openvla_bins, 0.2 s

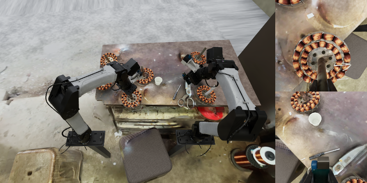R 272 -80 811, -40 7 91, 72 -59 36, 21. L -43 2 856, 18 40 90, 71 58 -40, 15. Camera 862, 0 -51 -86

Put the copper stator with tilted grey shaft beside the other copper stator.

128 128 128 128 128 128 0 106 128 128 129 124 119 0
